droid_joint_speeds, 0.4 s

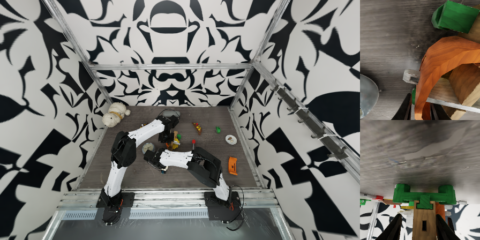R joints 65 118 80 -47 45 -100, 268 5 53, 66 -22 -72, 29 96 -3, 45. L joints -40 129 111 -71 -1 -37, 331 28 60, -2 3 -100, -4 -100 -3, 22. Camera -54 -57 801, 63 -1 -78, -1 -100 1

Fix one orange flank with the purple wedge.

[-0.02, -0.02, -0.03, 0.03, -0.02, -0.02, 0.49, -0.01, 0.01, 0.14, -0.15, -0.04, -0.02, 0.75]
